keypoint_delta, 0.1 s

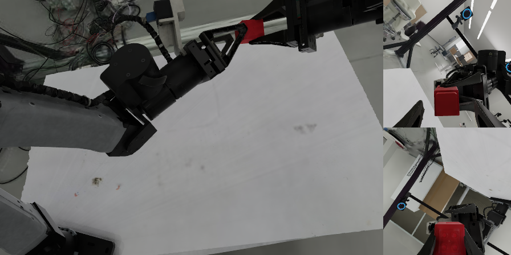R 67 352 351, -88 44 20, 6 51 -86, 31. L 28 346 339, 80 -9 60, 28 -82 -50, 63. Camera 562, -11 89 44, 99 12 0

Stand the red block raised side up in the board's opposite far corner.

R501499501500509486499493514 L513502508502501498497508502
